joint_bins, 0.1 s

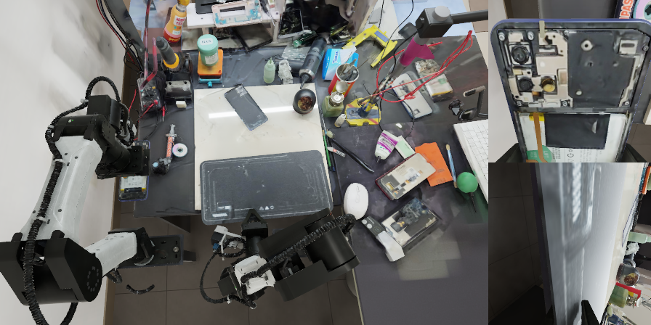R joints 112 100 29 -48 53 35, 80 -71 25, 85 3 -53, 53 1 85, 18. L joints 0 73 57 -74 0 0, 196 230 131, -1 -1 -100, 0 -100 1, 75. Camera -44 -47 864, 32 -1 -95, -6 -100 -1

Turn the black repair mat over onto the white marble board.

124 115 130 118 130 121 15 128 128 128 128 128 128 153
